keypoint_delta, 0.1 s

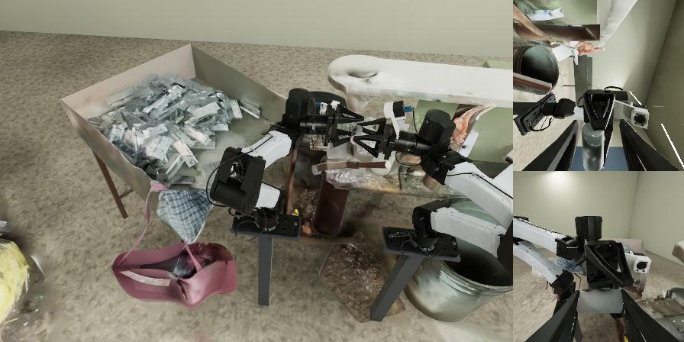R 282 622 741, -94 1 33, 33 1 94, 55. L 280 622 767, 100 1 -8, 1 -100 2, 58. Camera 909, 0 72 69, 100 0 0

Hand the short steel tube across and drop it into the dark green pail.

R503496504518501559496499480 L499503498500504493500495494
